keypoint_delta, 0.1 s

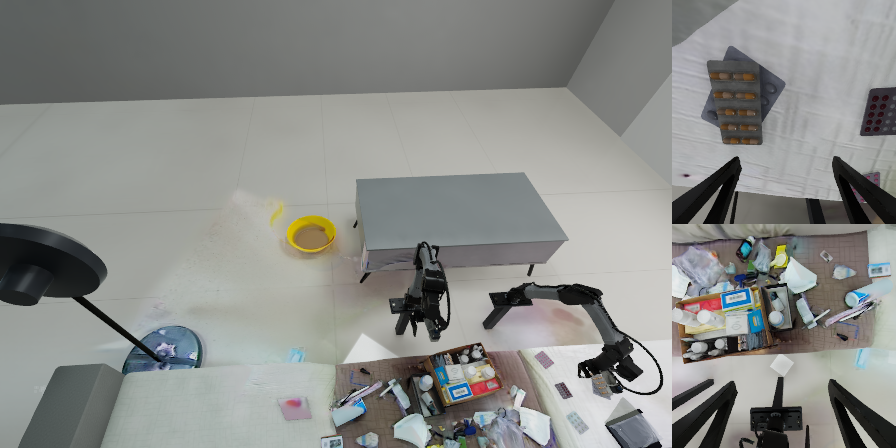R 370 1291 509, 3 88 -47, -100 1 -5, 93. L 1154 1552 426, 1 99 -11, -98 -1 -21, 92. Camera 1601, 0 76 65, 100 0 0

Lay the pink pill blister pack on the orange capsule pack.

R500500500505500500496500500 L466483512516499469520491491
